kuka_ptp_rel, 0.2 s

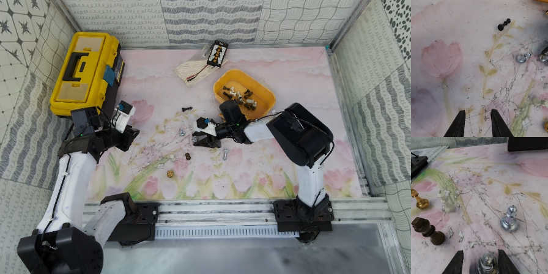R joints 37 122 55 25 -52 -30, 269 69 26, -13 90 -41, 99 9 -11, 36. L joints 10 60 39 -38 23 34, 267 285 130, 54 -32 -77, -50 -86 1, 27. Camera -36 24 838, 36 1 -93, -1 -100 -2

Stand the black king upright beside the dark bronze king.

R: PTP_REL {A1 0.05, A2 -0.38, A3 0.10, A4 -1.45, A5 0.11, A6 0.15}
R: GRIP(36.4)
L: GRIP(26.9)
